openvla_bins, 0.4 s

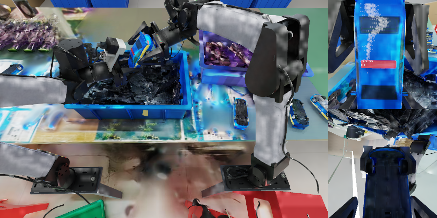R -84 -179 481, -90 43 -2, 42 87 -27, 78. L -96 -153 526, 88 -31 37, 42 86 -30, 50. Camera 556, 1 -54 -84

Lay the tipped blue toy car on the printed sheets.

154 130 126 147 139 117 237 93 134 121 117 119 123 24
